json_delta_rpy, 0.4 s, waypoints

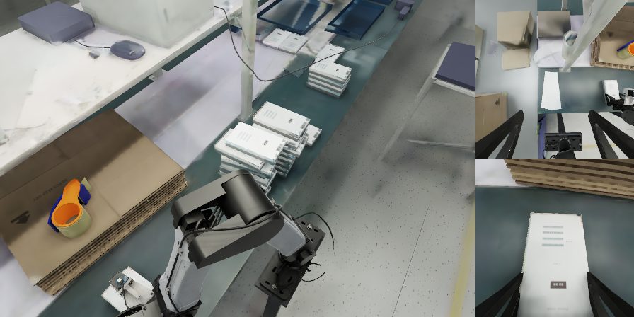R 242 -39 53, 62 1 -78, 3 -100 1, 84. L 275 357 423, 50 -2 -87, -2 -100 1, 95. Camera -44 -4 834, 35 -53 -77, -82 -57 1

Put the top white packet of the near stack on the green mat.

{"right": {"position": {"x": 14.0, "y": -4.4, "z": -16.8}, "rotation": {"roll": -0.8, "pitch": -6.0, "yaw": -1.9}, "grip": 0.82}}
